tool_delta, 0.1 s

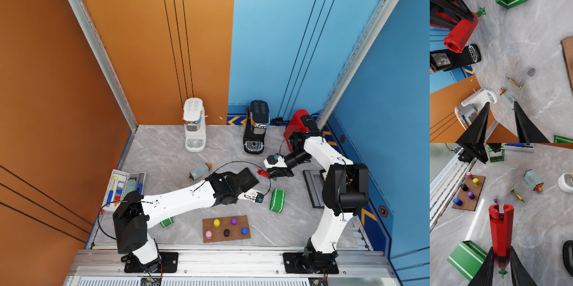R 239 741 441, -69 71 -15, -24 -3 97, 24. L 77 703 376, 19 77 61, -33 63 -70, 39. Camera 877, 0 76 64, 100 0 0

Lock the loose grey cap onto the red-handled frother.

R499497498503500501476 L500506507490498470501
